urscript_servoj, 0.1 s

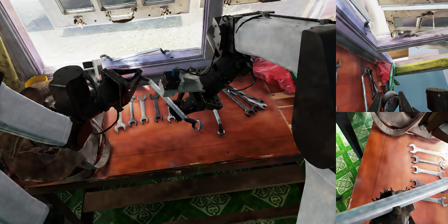R joints 21 109 87 -60 -40 -96, 321 7 132, -13 64 -76, 88 42 20, 23. L joints -3 90 25 60 28 -77, 395 131 165, 85 -52 -9, -3 -21 98, 23. Camera -63 -49 558, 65 15 -75, 16 -99 -6
servoj([0.3606, 1.9066, 1.5211, -1.0540, -0.6922, -1.6814]) # right
rq_move(192) # right
servoj([-0.0541, 1.5785, 0.4279, 1.0536, 0.4927, -1.3365]) # left
rq_move(194) # left

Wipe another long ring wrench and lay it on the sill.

servoj([0.3321, 1.7834, 1.4011, -1.0394, -0.7078, -1.7260]) # right
rq_move(255) # right
servoj([-0.0541, 1.5785, 0.4279, 1.0538, 0.4903, -1.3386]) # left
rq_move(255) # left
